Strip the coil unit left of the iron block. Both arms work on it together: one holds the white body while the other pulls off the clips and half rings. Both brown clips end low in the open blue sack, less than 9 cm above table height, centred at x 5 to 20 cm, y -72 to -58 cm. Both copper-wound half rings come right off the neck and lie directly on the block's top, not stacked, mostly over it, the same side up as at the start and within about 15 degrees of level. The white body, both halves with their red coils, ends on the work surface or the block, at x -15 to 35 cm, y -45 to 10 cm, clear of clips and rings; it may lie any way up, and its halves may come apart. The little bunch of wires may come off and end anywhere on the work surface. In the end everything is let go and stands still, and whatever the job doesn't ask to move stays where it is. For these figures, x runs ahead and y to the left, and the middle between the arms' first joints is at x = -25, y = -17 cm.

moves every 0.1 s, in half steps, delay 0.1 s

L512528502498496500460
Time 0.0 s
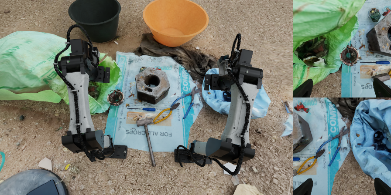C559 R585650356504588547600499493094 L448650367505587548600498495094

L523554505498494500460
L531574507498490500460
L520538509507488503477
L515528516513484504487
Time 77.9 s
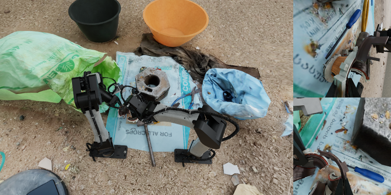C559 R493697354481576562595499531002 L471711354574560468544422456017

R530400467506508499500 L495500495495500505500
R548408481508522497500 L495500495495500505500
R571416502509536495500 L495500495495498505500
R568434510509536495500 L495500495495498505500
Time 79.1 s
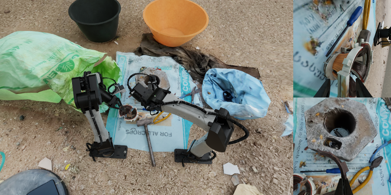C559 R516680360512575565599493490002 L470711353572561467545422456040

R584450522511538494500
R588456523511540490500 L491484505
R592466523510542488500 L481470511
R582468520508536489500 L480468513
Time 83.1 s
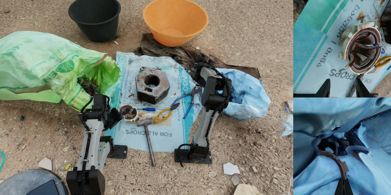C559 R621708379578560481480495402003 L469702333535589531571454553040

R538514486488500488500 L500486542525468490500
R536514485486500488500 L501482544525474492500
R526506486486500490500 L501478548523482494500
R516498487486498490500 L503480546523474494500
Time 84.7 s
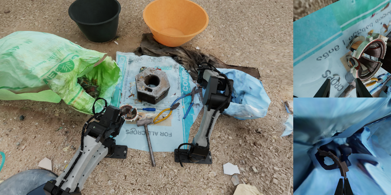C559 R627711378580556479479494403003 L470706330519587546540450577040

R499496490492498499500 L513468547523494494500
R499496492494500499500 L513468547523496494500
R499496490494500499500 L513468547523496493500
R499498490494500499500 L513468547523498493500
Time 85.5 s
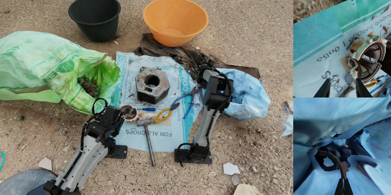C559 R627711378581555479479493402003 L469706330518587546539450578040

R497498492494500501500 L517468544523498493500
R497498492494500501500 L515468546523498493500
R497498492 L515468546523498493500
R497498492 L515468546523498493500
R497498496 L517468544523498493500
L517468544523498493500
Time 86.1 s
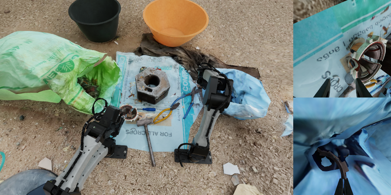C559 R627711377581555477479491403003 L469706330518587546539450578040

L517468546523498493500
L515468546523498493500
L515468546523498493500
L515468546523498493500
L517468544523498493500
R502498502502500500523 L527470543525492492495
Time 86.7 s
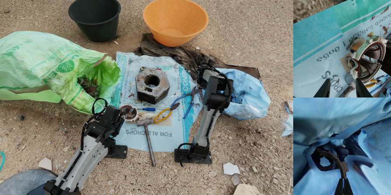C559 R627711377580555477479490403003 L469706330518587546539450578040

R502498502502500500523 L534470541527486492495
R500498502502500500514 L540472541529478492500
L537472543529468490500
R474484504500496502500 L527472547527466488500
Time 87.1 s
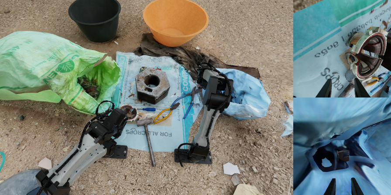C559 R627711377581554477479491403024 L473706328518586548541449576035

R453464509501494504500 L520470550524470486500
R435446512499492504500 L515468548524476484500
R439448513503492504500 L519470544522484487500
R437442513505492505500 L522472541520488487500
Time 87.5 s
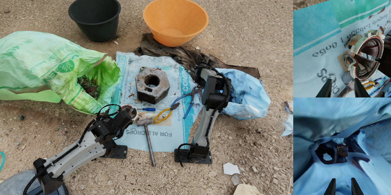C559 R621707379582554479483488402024 L473706330513585552534447578035

R436436507507494507500 L524472539520492487500
R429420513509494507500 L524474537518494487500
R439430509511496508500 L524474537518494487500
R434430504511488508540 L526474537518494487500
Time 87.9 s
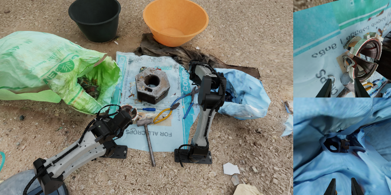C559 R614702382583553482487487402024 L473705330512584552533447578035

R429432496512482510540 L526474537518494487500
R431432496512482510536 L526474537518494487500
R420434494512472510516 L523474535519496489500
R418444490507462509509 L523474535519496489500
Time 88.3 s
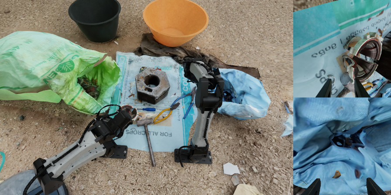C559 R603692384584554493498491400078 L473705330512584552532447578035

R435460487505468509500 L523474535519496489500
R431454500514464510500 L523474535519494489500
R427452511518460510500 L523474535519494489500
R437460509515466508500 L523476533517496489500
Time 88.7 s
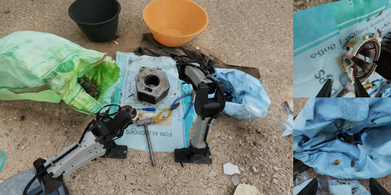C559 R594687381584554507516488402079 L473705331512583554531445578035

R427456511518462510500 L525478531515498490500
R424456507517458508500 L524478529514498488500
R438464503515466508500 L524478529514498488500
R430458504520462509500 L524478527515498490500
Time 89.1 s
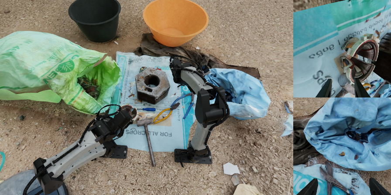C559 R583683381580554524534490407079 L473705331512583554531445577035

R424460503520458509500 L524478527515498490500
R437468499517464508500 L522480527515498490500
R427466499520460509500 L522480527513498490500
R420466496520458509500 L522480527513498490500
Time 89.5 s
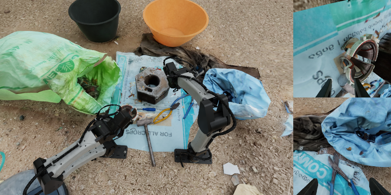C559 R575680379576554537549491413079 L473705331512583555531445577035

R433472496518464510500 L524480527512498488500
R424470493520460511500 L524480527514500488500
R422472489520458513500 L524480527512500488500
R430478490518464511500 L524480527512500488500
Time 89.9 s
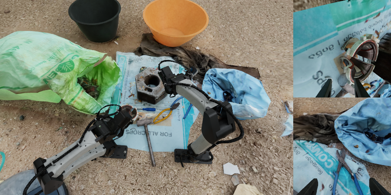C559 R566678376568553551564492423079 L473705331511583555531445577035

R420472490518460513500 L526478526514500488500
R415474488518458515500 L528478524512502488500
R428478489516464514500 L526478524512502488500
R421474487516460516500 L526478524513500490500
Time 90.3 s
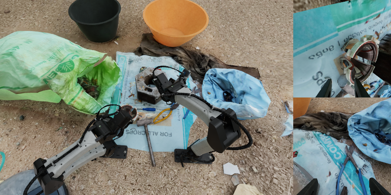C559 R554677372556551566579493439079 L473705331511583555530445578035

R415474486517456518500 L526478524513502490500
R423478487515462516500 L526478524512500488500
R415476484515458518500 L526478524512500488500
R409476483515454518500 L526478524512500488500
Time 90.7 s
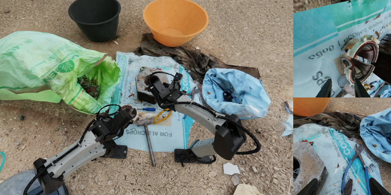C559 R546675369544549575588494452079 L473705331511583555530445578035

R421480483513460518500 L526478524512500488500
R414478480515456520500 L526478524512500488500
R408478477515452522500 L526478524514500488500
R420480480513458520500 L526478524512500488500
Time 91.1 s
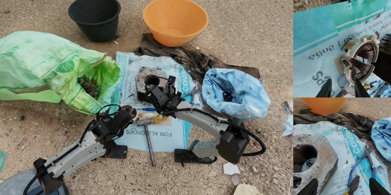C559 R536676365529547583595493470079 L473705331511583555530445578035

R413480474511456523500 L526478524512500488500
R408482469513452522500 L526478524512500488500
R421486473511458523500 L526478524512500488500
R418488468511454523500 L526478524514500488500
